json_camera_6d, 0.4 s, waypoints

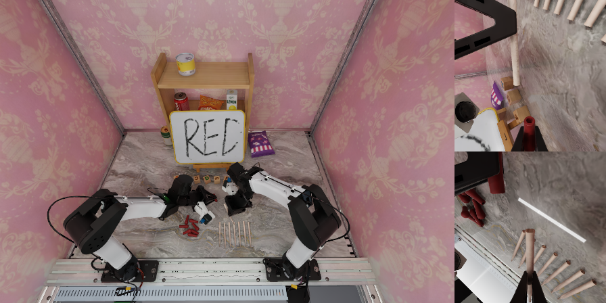R 14 258 822, -39 74 55, 82 0 57, 5. L -60 205 874, 78 11 62, -48 73 48, 11. Camera 874, -1 -63 -78
{"right": {"position": [0.014, 0.258, 0.822], "rotation": [-0.419, -0.675, 0.607, 0.821, 0.003, 0.571], "gripper": 0.005}, "left": {"position": [-0.060, 0.205, 0.874], "rotation": [0.398, 0.669, -0.627, -0.484, 0.734, 0.476], "gripper": 0.011}}

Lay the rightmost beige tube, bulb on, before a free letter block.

{"right": {"position": [0.003, 0.246, 0.813], "rotation": [-0.429, -0.693, 0.579, 0.792, 0.019, 0.610], "gripper": 0.000}, "left": {"position": [-0.052, 0.194, 0.866], "rotation": [0.367, 0.691, -0.623, -0.465, 0.716, 0.520], "gripper": 0.008}}
